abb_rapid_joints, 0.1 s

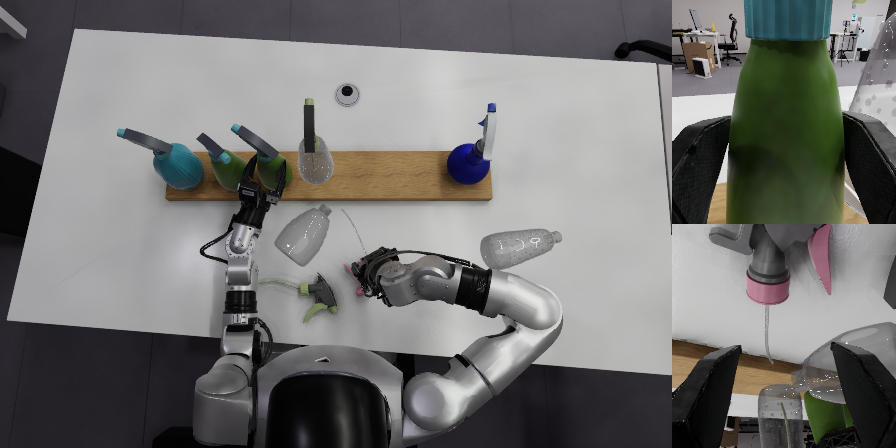R joints -72 -65 80 -36 -45 -33 54, 228 -68 84, 33 24 -91, -49 87 5, 49. L joints -14 5 3 13 -7 -1 -16, 416 126 110, 96 -27 4, -27 -96 2, 51. Camera 140 -20 859, 20 2 -98, 1 -100 -2
T_ROB_R: MoveAbsJ [-72.1,-65.4,80.0,-35.9,-44.7,-32.7,54.2], vmax, fine, tool0;
T_ROB_R: g_MoveTo 48.8;
T_ROB_L: MoveAbsJ [-13.6,5.0,2.9,12.5,-7.1,-1.3,-16.2], vmax, fine, tool0;
T_ROB_L: g_MoveTo 51.1;

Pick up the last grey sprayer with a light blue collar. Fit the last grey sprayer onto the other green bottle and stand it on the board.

T_ROB_R: MoveAbsJ [-72.2,-64.0,81.3,-35.8,-42.3,-31.6,58.3], vmax, fine, tool0;
T_ROB_R: g_MoveTo 50.3;
T_ROB_L: MoveAbsJ [-13.5,4.9,3.0,12.5,-7.0,-1.5,-15.9], vmax, fine, tool0;
T_ROB_L: g_MoveTo 67.4;
